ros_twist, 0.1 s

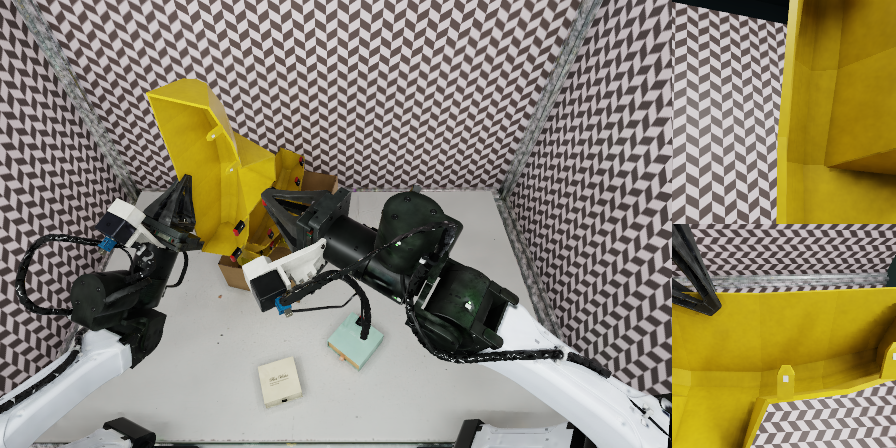R 209 19 523, 55 83 8, -4 -7 100, 13. L 297 167 472, 65 -38 65, -44 -90 -9, 3. Camera -117 -60 870, 64 1 -77, 0 -100 0

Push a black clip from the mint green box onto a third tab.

right_twist: {linear: {x: 0.000, y: 0.000, z: 0.000}, angular: {x: 0.00, y: 0.00, z: 0.00}}
right_gripper: {position: 0.000}
left_twist: {linear: {x: 0.000, y: 0.000, z: 0.000}, angular: {x: 0.00, y: 0.00, z: 0.00}}
left_gripper: {position: 0.000}
